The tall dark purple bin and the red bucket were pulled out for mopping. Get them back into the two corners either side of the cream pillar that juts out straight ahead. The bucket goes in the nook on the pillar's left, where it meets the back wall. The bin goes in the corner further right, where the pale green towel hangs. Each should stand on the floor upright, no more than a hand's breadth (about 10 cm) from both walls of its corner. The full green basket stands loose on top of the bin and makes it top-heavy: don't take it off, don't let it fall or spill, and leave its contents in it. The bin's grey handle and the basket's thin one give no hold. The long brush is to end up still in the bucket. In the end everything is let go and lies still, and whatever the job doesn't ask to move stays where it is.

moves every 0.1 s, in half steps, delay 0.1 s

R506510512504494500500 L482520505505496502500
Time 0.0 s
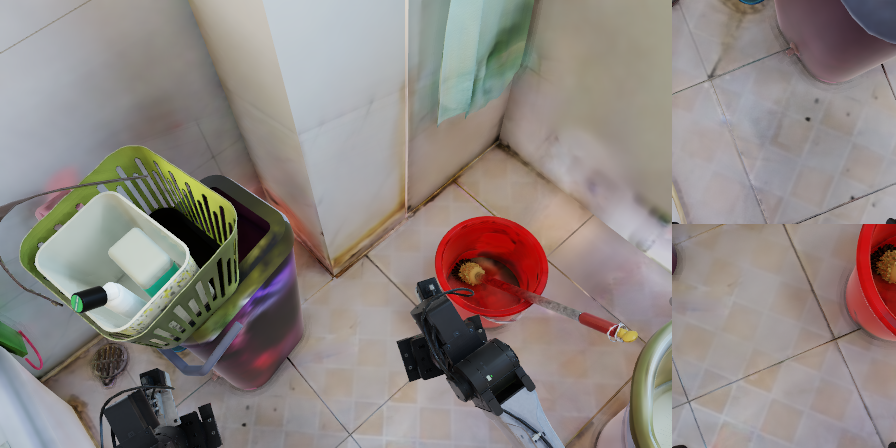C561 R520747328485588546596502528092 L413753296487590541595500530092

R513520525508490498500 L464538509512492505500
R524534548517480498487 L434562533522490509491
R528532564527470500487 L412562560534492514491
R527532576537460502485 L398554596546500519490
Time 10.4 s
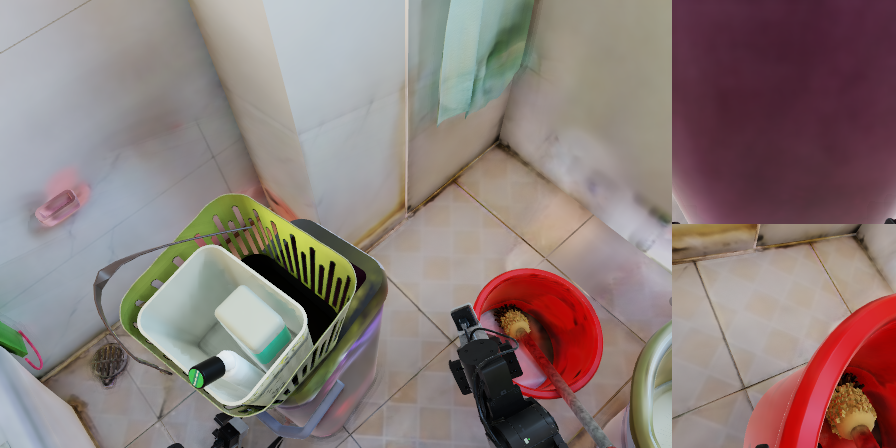C561 R539752330500563578593472523019 L441798306565516574575498434091

L499538503479482515500
L495536516480482510500
L493532526483484506500
L491526531485482505500
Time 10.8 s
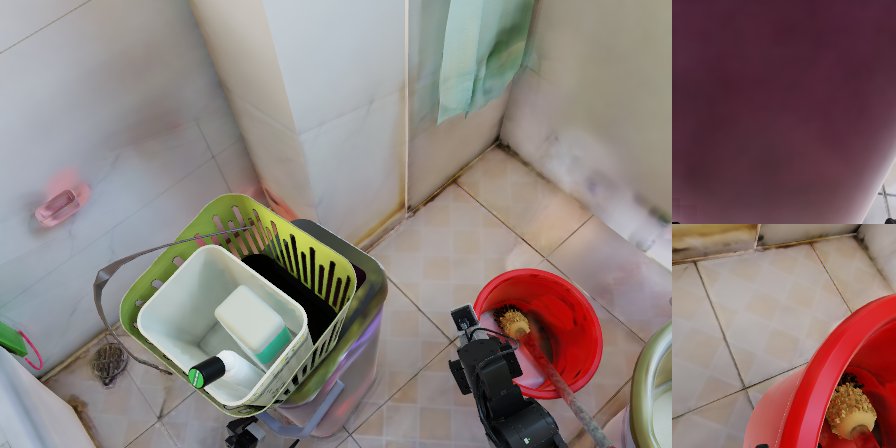C561 R539752330500563578593472523019 L446801304564523574576500435091

L490520543489484505500
L489518550492486506500
L494516564495490507500
L499508577497496508500
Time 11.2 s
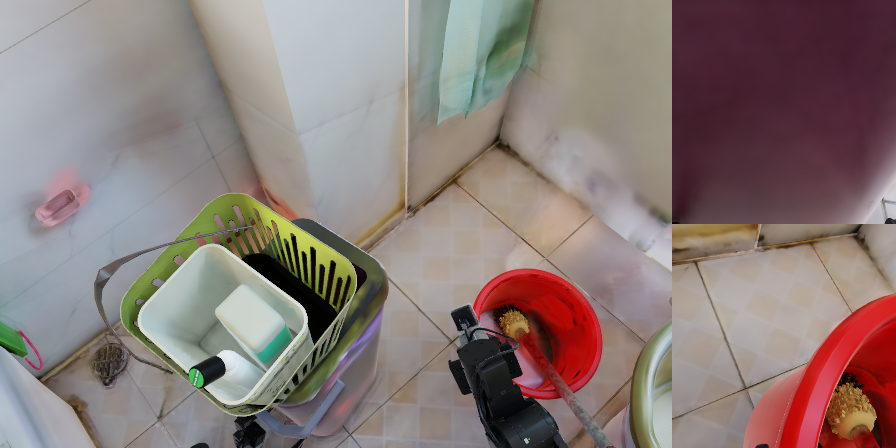C561 R539752330500563577593473523019 L449803306564525572575497434091

L512500595499502507500
L519492605504506507500
L526492605505508506500
L530492604505508506500
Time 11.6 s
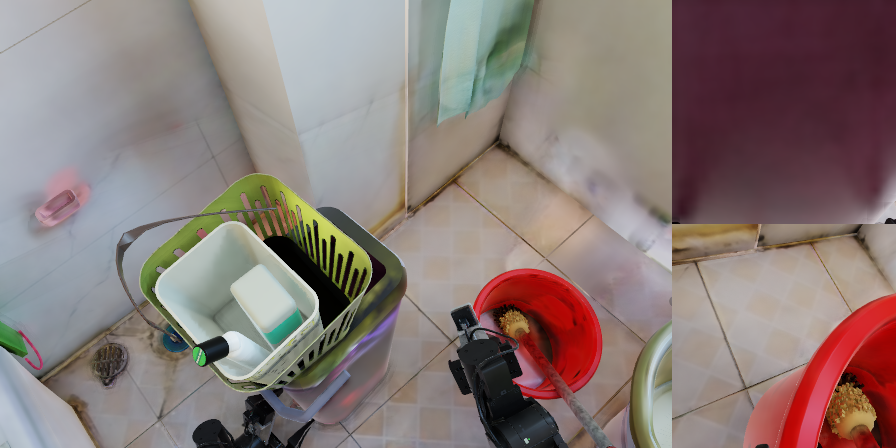C561 R539752330500563577593473523019 L454805316569527567571495429091

L536492603505508506500
L542492600507508505500
L547494597507506505500
L551494595506506504500
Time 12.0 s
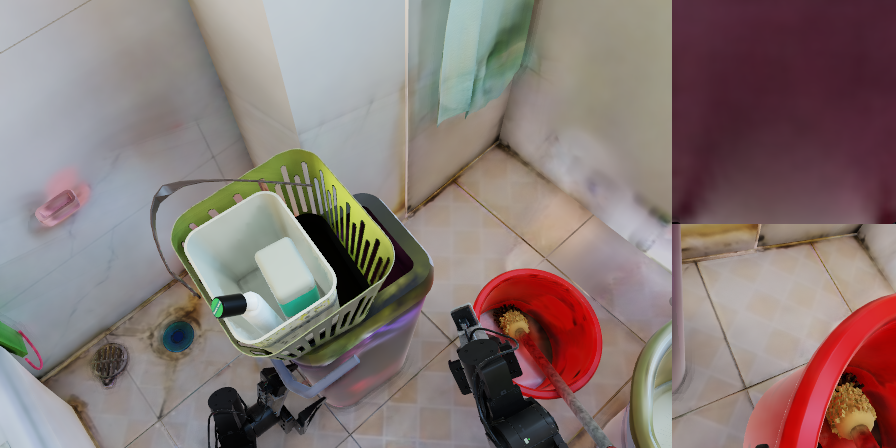C561 R539752330500563577593473523019 L461805327575527560564495423091

L554494594506504504500
L557494595506502504500
L559496594506500504500
L560496593506500504500
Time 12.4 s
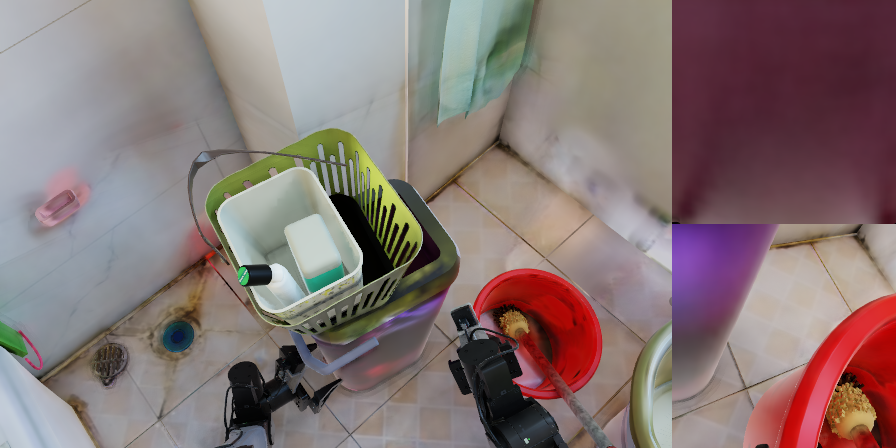C561 R539752330500563577593473523019 L471805336580526554557495418091

L562496592506498504500
L564498591506496504500
L567500589506492504500
L570502590505492502500
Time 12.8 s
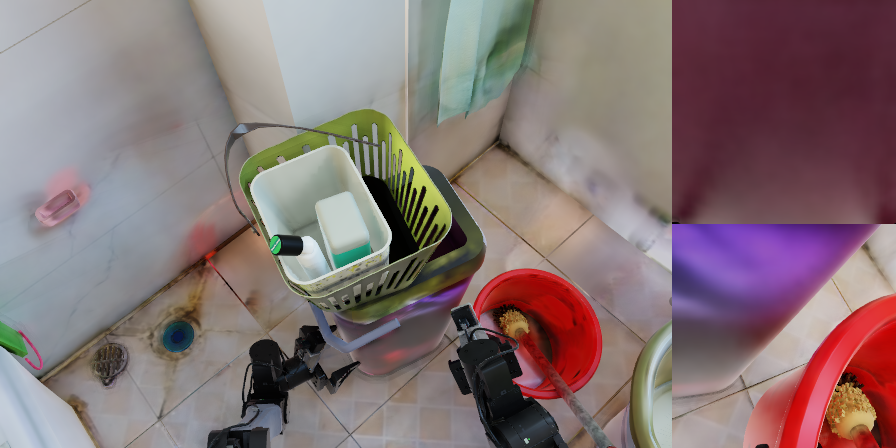C561 R539752330500563577593473523019 L481804345583525549552496414091

L572502589507490501500
L574500588507488501500
L575500586509486500500
L575500586508484498500
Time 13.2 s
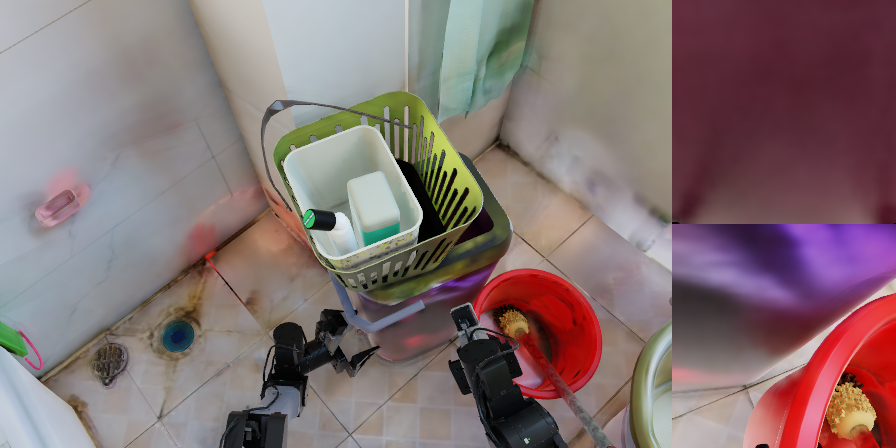C561 R539752330500563577593473523019 L492805353585524547549496413091

L568500582508484498500
L561498577506482499500
L548498568506482499500
L539498563506482499500
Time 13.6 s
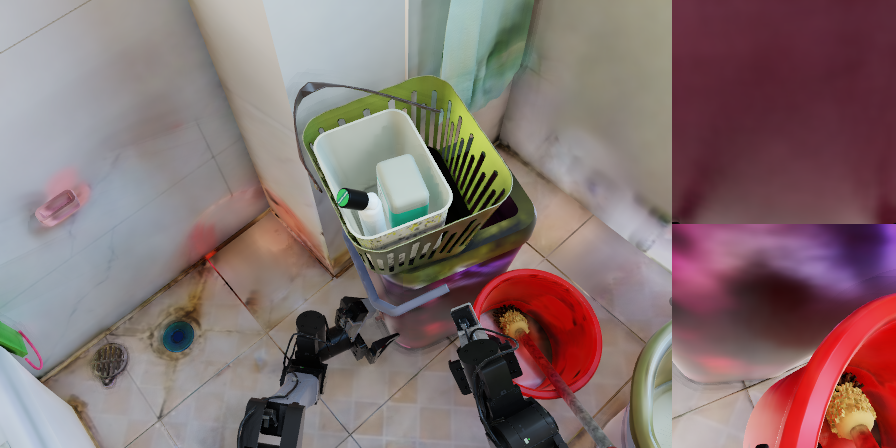C561 R539752330500563577593473523019 L502805359586522546548496413091

L525498554507482501500
L515500548507482501500
L509502545505482502500
L508500543505482502500
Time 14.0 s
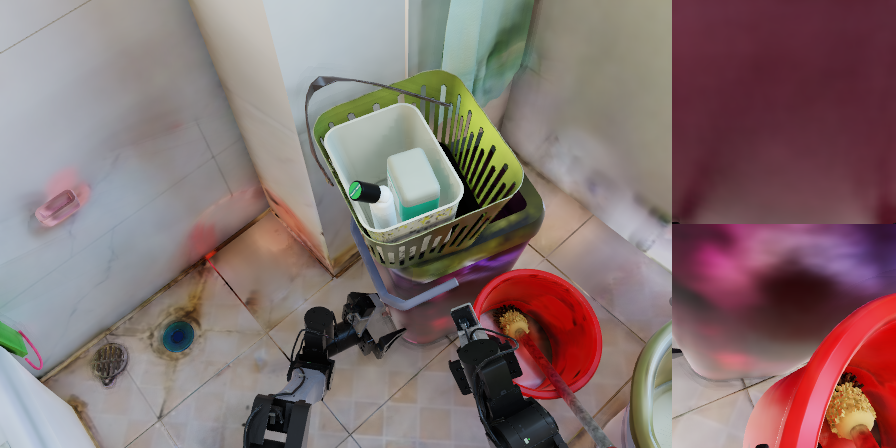C561 R539752330500563577593473523019 L505805361586522547548496413091

L508500543507482501500
L508500543505482502500
L506500539505484502500
L498500532505484502500
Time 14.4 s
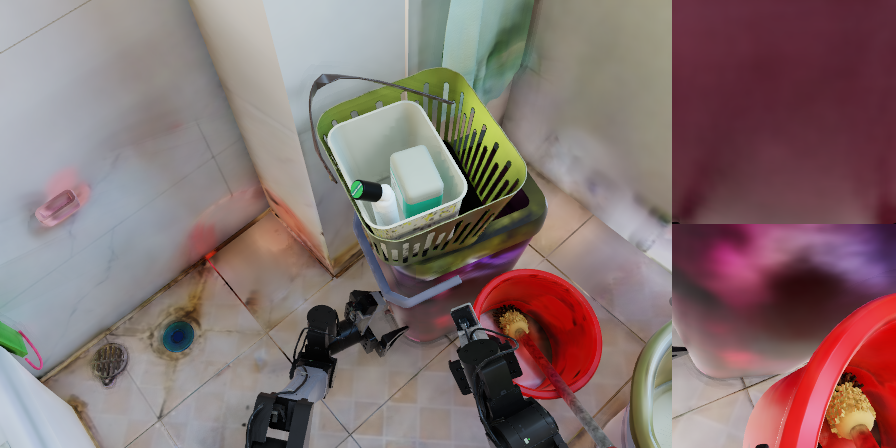C561 R539752330500563577593473523019 L507805363586521547549496413091

L490500525505484502500
L485500523504486503500
L484500522504486503500
L483500520504488503500
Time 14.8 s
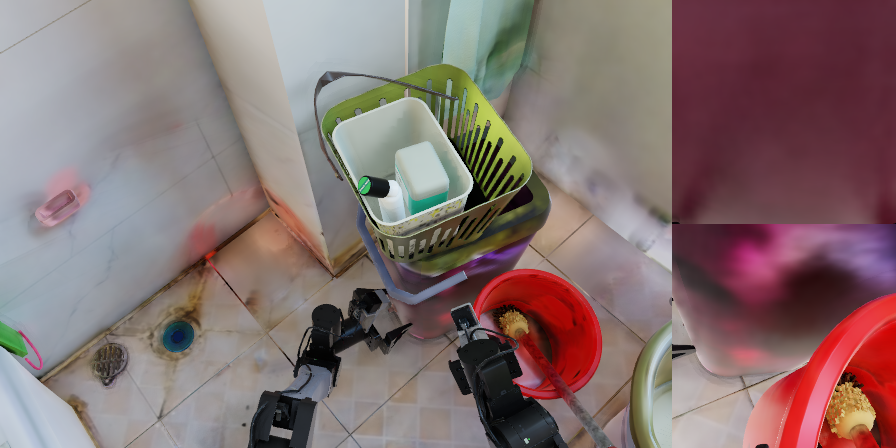C561 R539752330500563577593473523019 L509805364585521548550497413091

L485500519504488503500
L486500516504490503500
L487500513503492501500
L489498510
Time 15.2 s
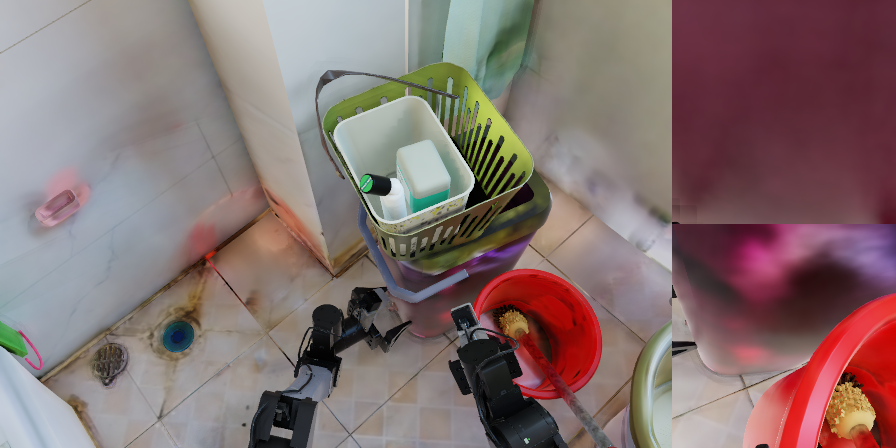C561 R539752330500563577593473523019 L508805366583521552553498415092

L492498506
L495498503
hold
hold
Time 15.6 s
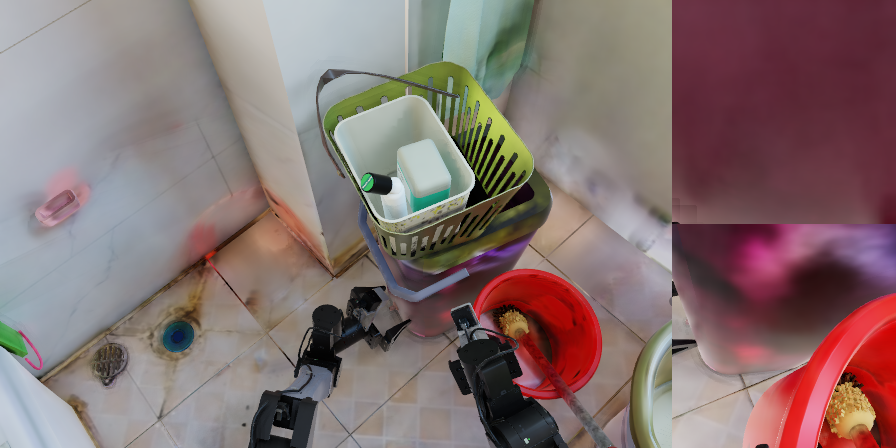C561 R539752330500563577593473523019 L508805366582521553554498416092

R500498500502500499490 L494498505500508500500
R500494500503500496490 L487498513500516500500
R502488499503500492490 L484498522500522500500
R505484502504500489490 L483500520498528501500
R511480504504502487490 L503502505496522500500
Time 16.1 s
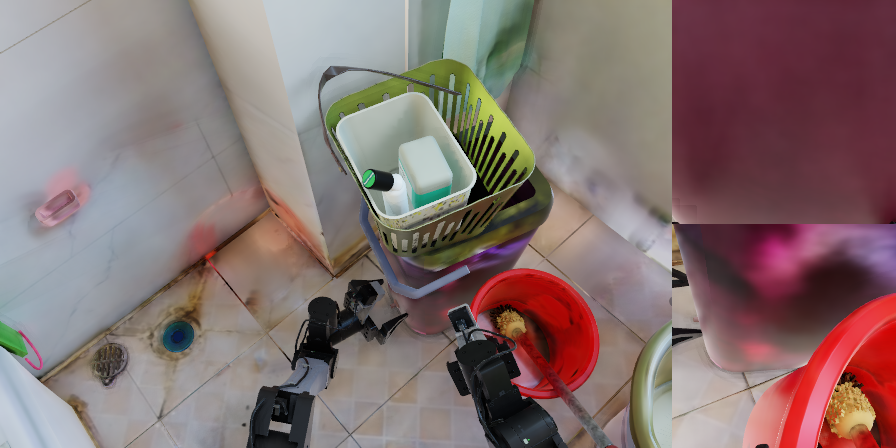C561 R538751330498563577593472525019 L506805371584519550551500414092

R515482504505504484490 L523506493493516499500
R514486502504504482490 L547516478490512498500
R516490501503504483490 L566524476487508497500
R516494501502504486490 L589522482488504495500
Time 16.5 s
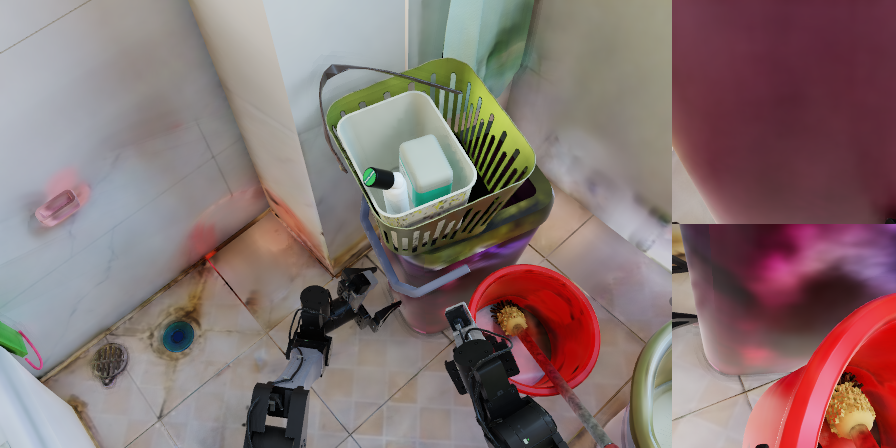C561 R537749330500562578592470525019 L503802376584517552552503415092

R516496501503504487490 L609518485492502493500
R516498501503504487490 L622516488494500492500
R514498502501504488490 L622514490494498492500
R514498502502504490490 L615514493495496494500
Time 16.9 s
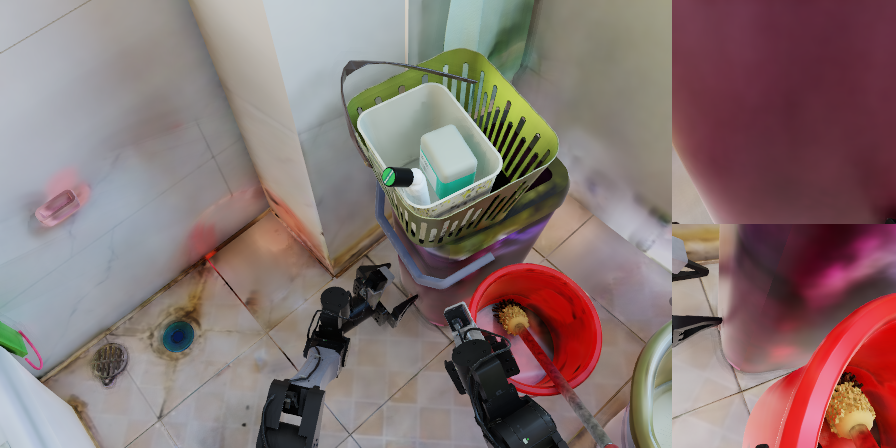C561 R538749330501562579592468524019 L513803379580515558558502419092

R512498501502502490490 L608512497495494494500
R509498500502502495490 L602512502496492493500
R504500500 L597512505496492493500
L594512509497490495500
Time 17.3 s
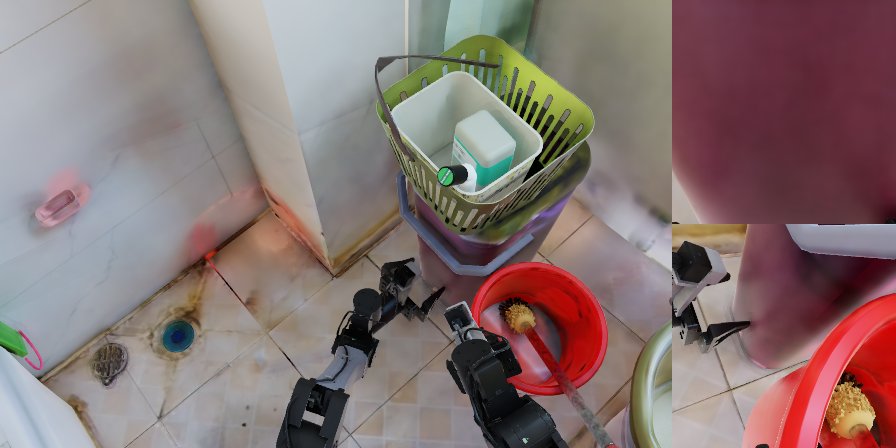C561 R539748330505561579591464523019 L527803383576511565565502424092

L591512512497490495500
L590512515497488495500
L588514518496488496500
L584518520494488496500
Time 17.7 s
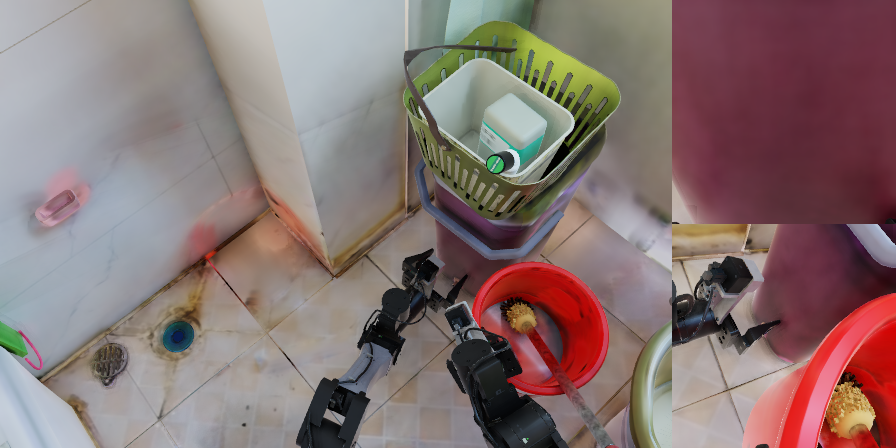C561 R539748330505561579590464522019 L539802388569504572572503431092

L579522523493488499500
L569526521489490501500
L561530518488492504500
L547534512485496505500
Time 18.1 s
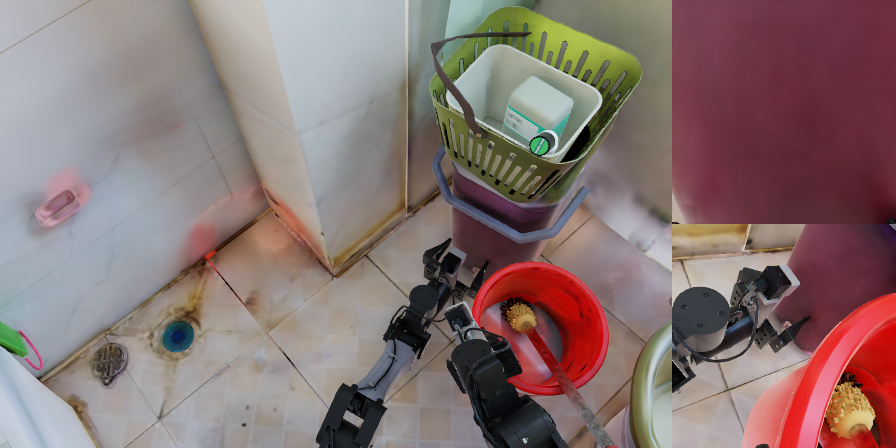C561 R539748330505561579590464522019 L549800394562497579579502438092

L538538508484498508500
L527540500484502508500
L521542494483506511500
L517544489483508511500
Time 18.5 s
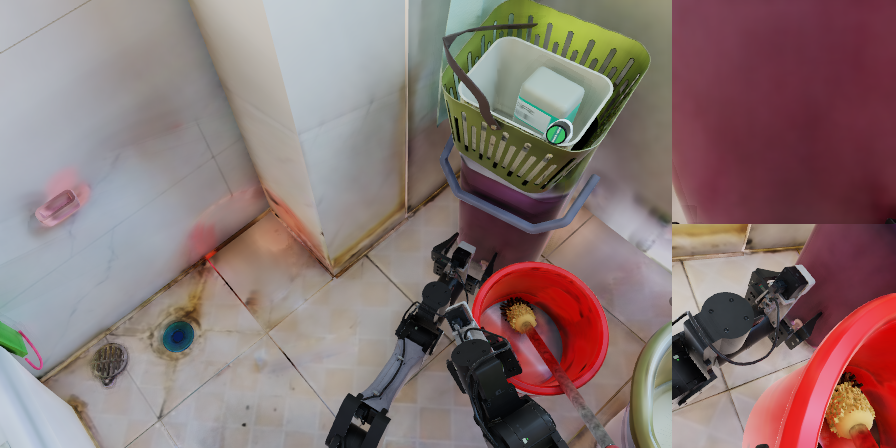C561 R539748330505561579590464522019 L553799397557496582582501443092

L517542489485508510500
L517544489485510510500
L517542489485510510500
L517542489485510510500
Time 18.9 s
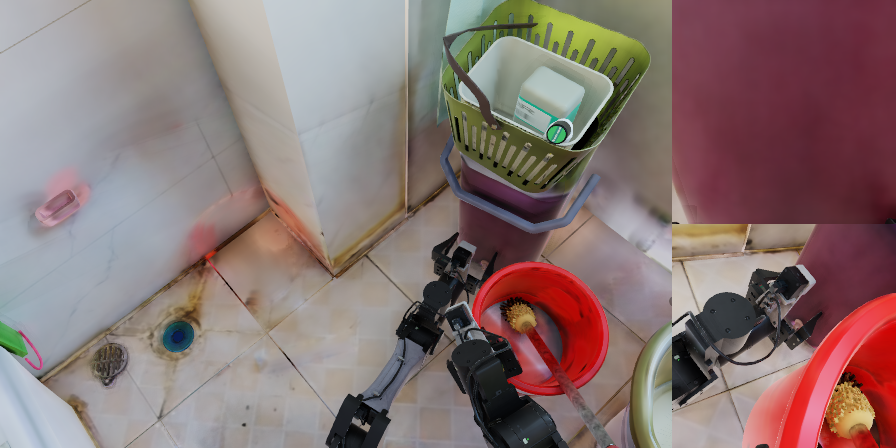C561 R539748330505561579590464522019 L553799397557496582582501443092

L517542489487510509500
L512530489492508506500
L512514489496508502500
L509504491500506500500
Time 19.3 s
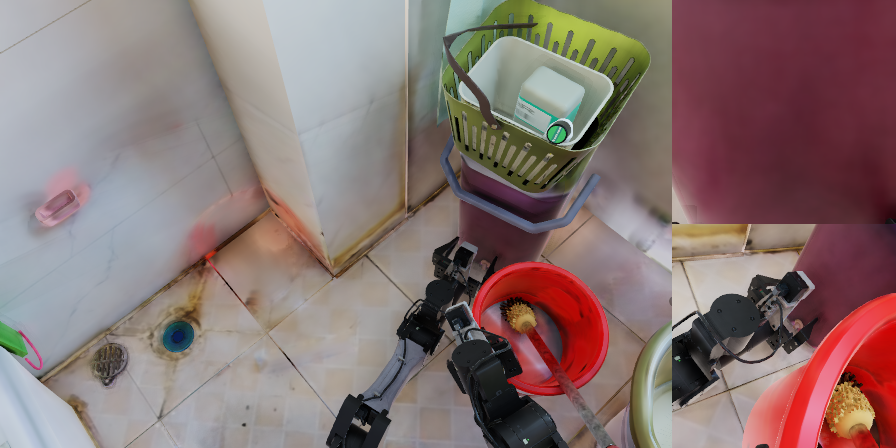C561 R539748330505561579590464522019 L554804397558504582582500442092

L506504495
hold
L502492499
L500492500
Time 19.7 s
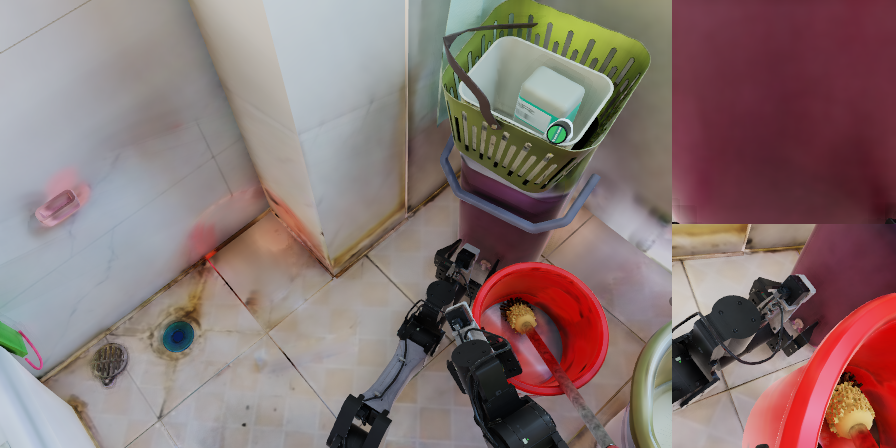C561 R539748330505561579590464522019 L555805396560505580580500440092

L498492501
L498492501
L498492501
L498490501
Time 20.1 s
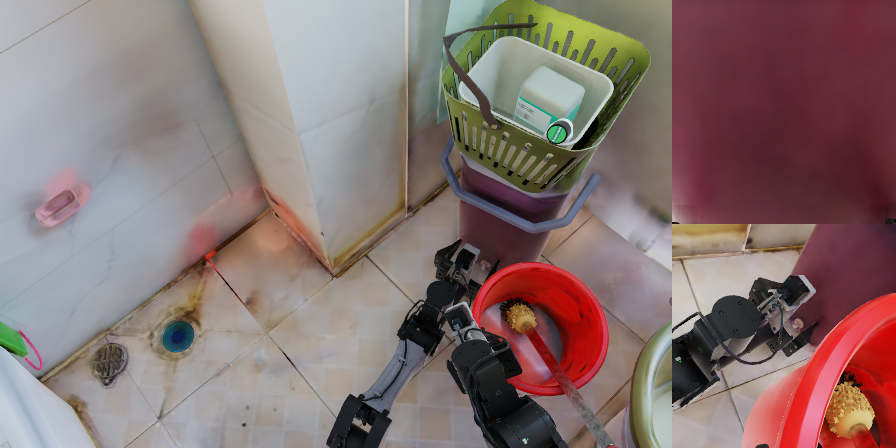C561 R539748330505561579590464522019 L555806396560506580580500440092

L498488501
L498488501
L498486501
L499484503
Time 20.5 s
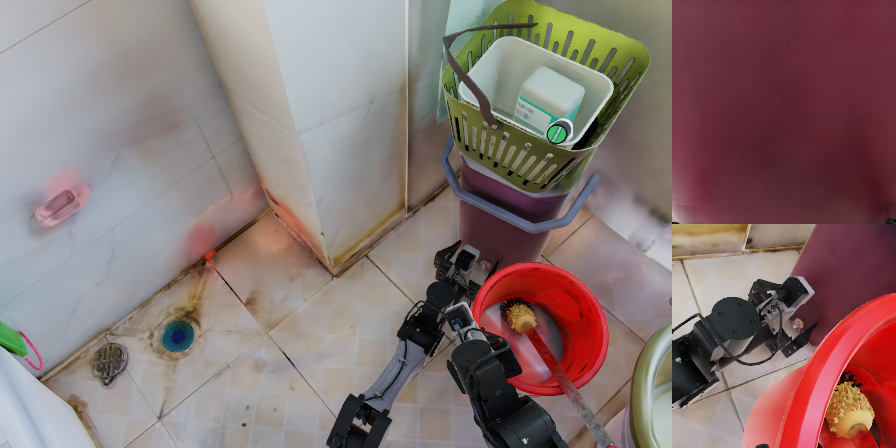C561 R539748330505561579590464522019 L555807396560506580580500440092

L499484503
L499484503
L481484485
L461484468
L425472440499496498500
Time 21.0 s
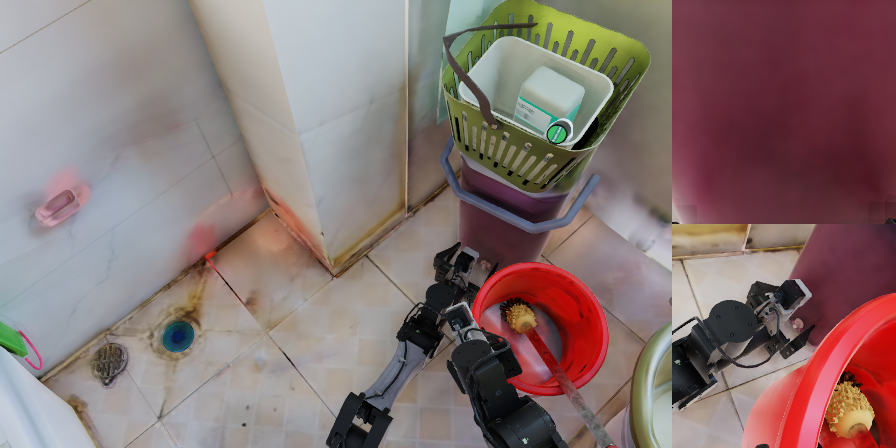C561 R539748330505561579590464522019 L554811394560509580580500440092

L405420427507492492500
L388384416507484487500
L373370421504474487500
R487496509500496500490 L360384423498466487500
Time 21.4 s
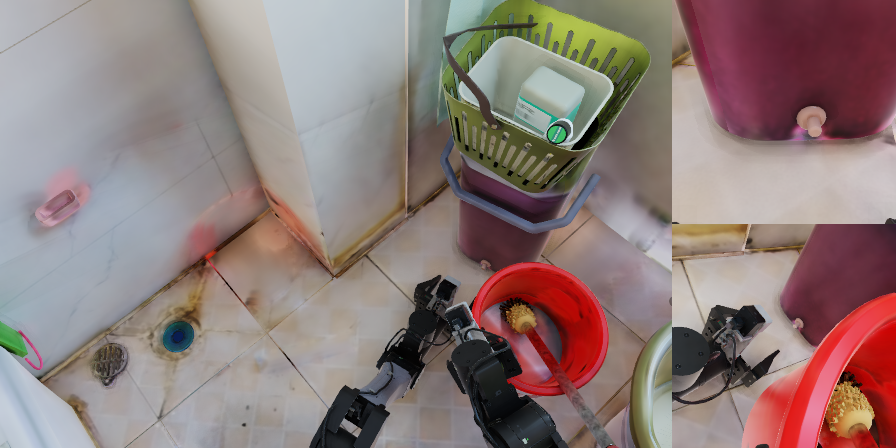C561 R539748330505561579591464522019 L540814377557521579581498442092

R471494519500492500490 L353406422491462491500
R448488535500484500490 L350430421484460495500
R429480550500480500490 L347446418481458498500
R404468558504472503490 L345454419478458500500
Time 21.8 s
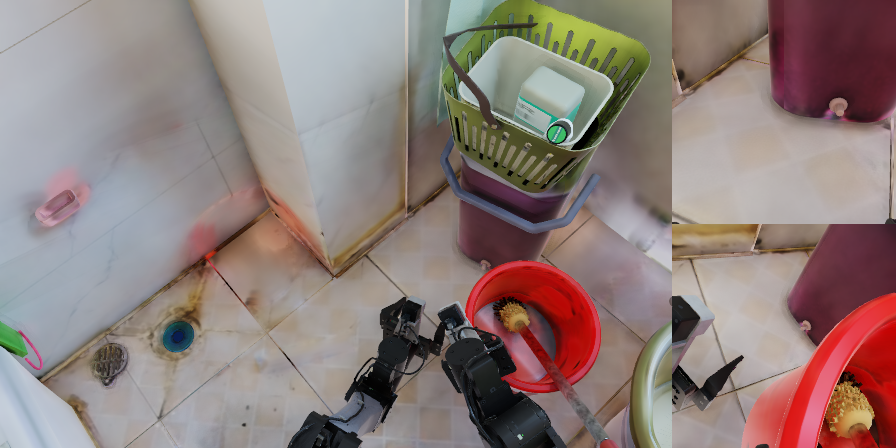C561 R536750332502563578589464526019 L519801361546524585589493454092

R385458560508466503490 L340468415471460504500
R375456550511460504490 L338478414465460506500
R370456544511458504490 L335488409462460508500
R367464534511458504490 L335496404458460510500
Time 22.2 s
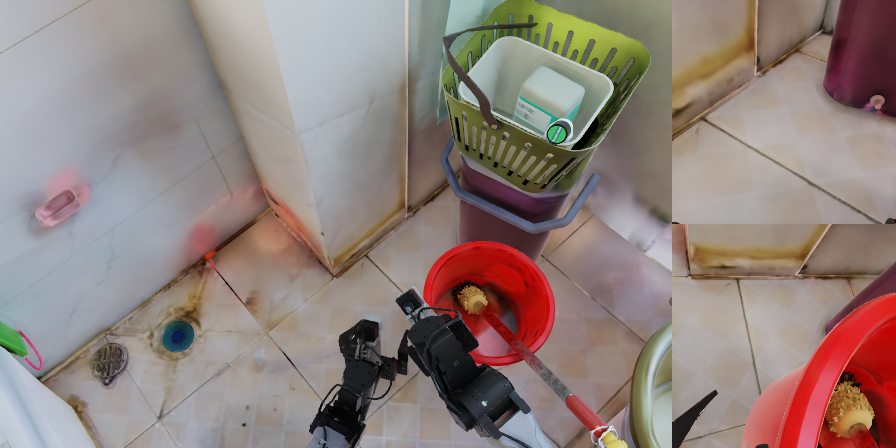C561 R518750339490565576584464542019 L497789348532531590595488470092

R365470526508456503490 L337508399454460512500
R363476513508456503490 L335516395451462514500
R361478505509454504490 L333522392448462513500
R361482496510454506490 L332526390444462513500
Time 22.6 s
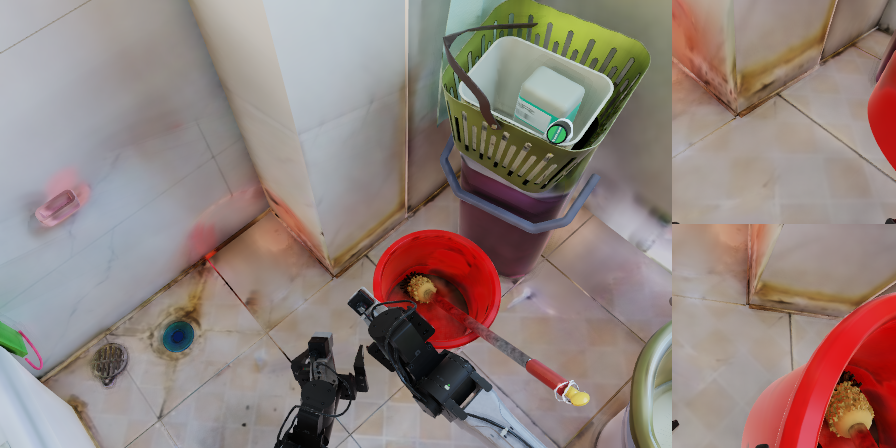C561 R498750341474565571573465559019 L473779335516540590598486489092

R363486491510454506490 L337530385441464512500
R361488487510456506490 L342522387440466510500
R360488485509456509490 L351502392443470507500
R359490484510456511490 L360490396445472506500
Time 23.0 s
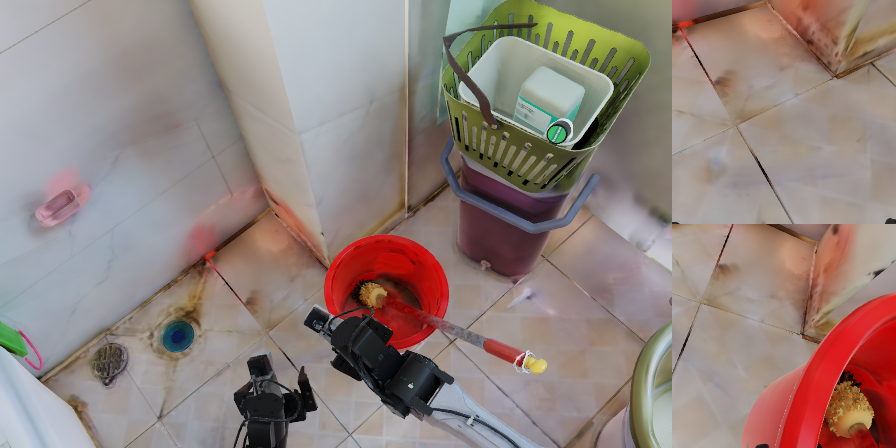C561 R478755337460566563558465574019 L445776322494557582598489515092

R359492484510454511490 L367490397445476506500
R360496488510454511490 L392498407447482502500
R358498494511454512490 L413506416451486500500
R358500507510456515490 L448518437456494498500
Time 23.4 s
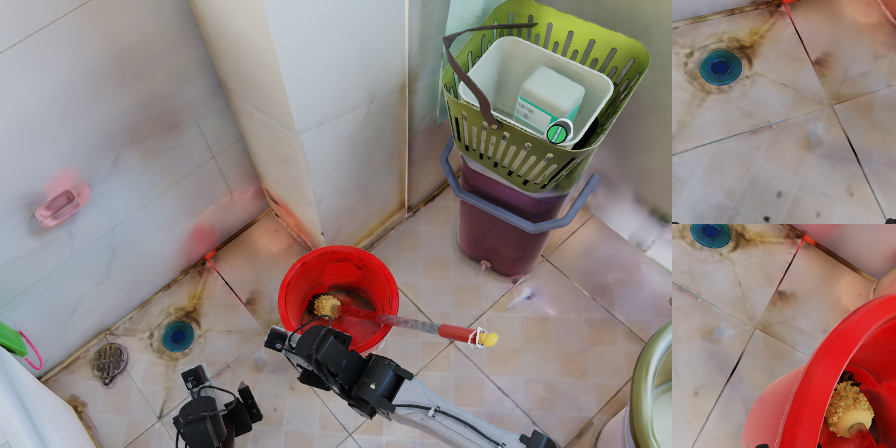C561 R459762333448567553541466584019 L420768312477569569593496536092

R359502518510456515490 L469522448462498497500
R364500542510460515490 L491520460471502497500
R371500559511460517490 L502516468480504497500
R390498580511466517490 L507514474485504496500
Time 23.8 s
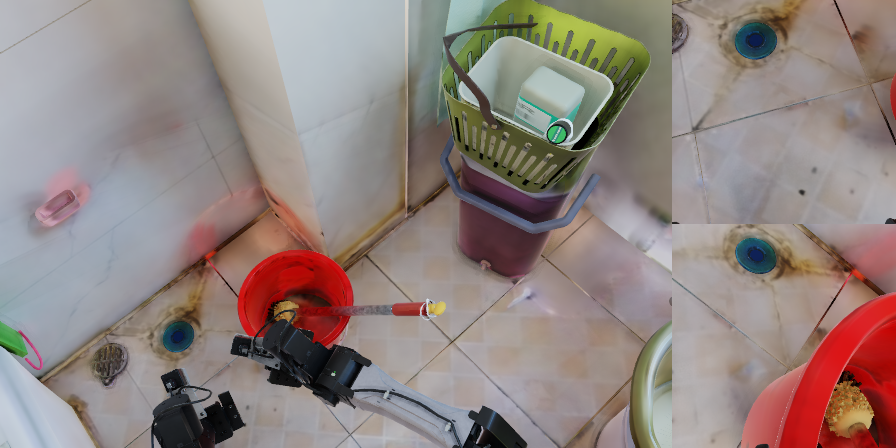C561 R441771335440568541526467591019 L414769307474576559592500540092

R408500598511470517490 L504512478487502496500
R433498612513478516490 L503510480487502497500
R450496613512482514490 L503508480487502497500
R461496596512486514490 L503508483490502498500
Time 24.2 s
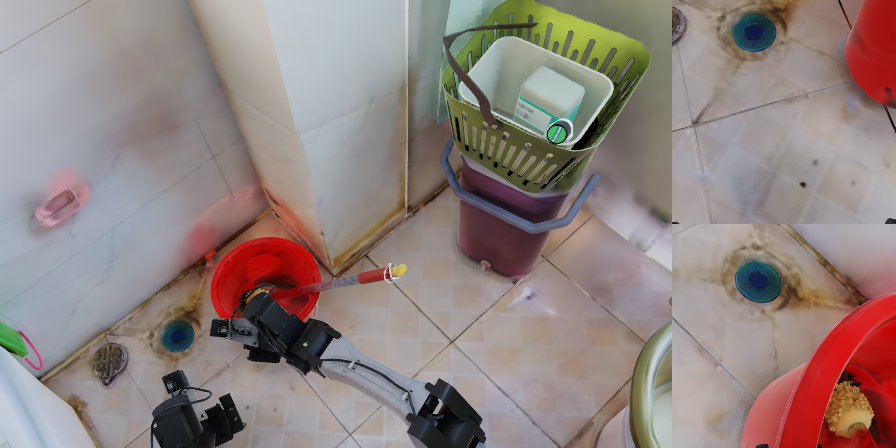C561 R428779348435567535517468593018 L414770306475578558592501539092

R467494582511486512490 L503508487492500497500
R473496558508486512490 L503508492
R476496550508486512490 L503504496
R481492539505488511490
